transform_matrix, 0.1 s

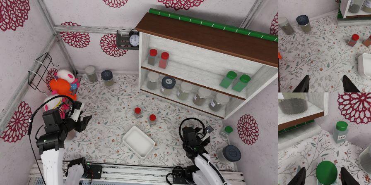R 228 -395 114, 56 -73 -39, -80 -60 -3, 56. L 237 285 268, 75 -35 -56, -43 -91 -1, 57. Camera -91 -3 982, 57 2 -82, 5 -100 1
right matrix: 0.213 -0.799 0.562 0.228 -0.322 -0.601 -0.732 -0.395 0.922 -0.025 -0.385 0.114; gripper: 0.056
left matrix: 0.502 -0.425 0.753 0.237 -0.246 -0.905 -0.347 0.285 0.829 -0.011 -0.559 0.268; gripper: 0.057

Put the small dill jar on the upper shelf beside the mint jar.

right matrix: 0.214 -0.810 0.546 0.224 -0.310 -0.586 -0.748 -0.399 0.926 -0.009 -0.377 0.115; gripper: 0.055
left matrix: 0.503 -0.425 0.752 0.237 -0.246 -0.905 -0.347 0.285 0.828 -0.010 -0.560 0.268; gripper: 0.058
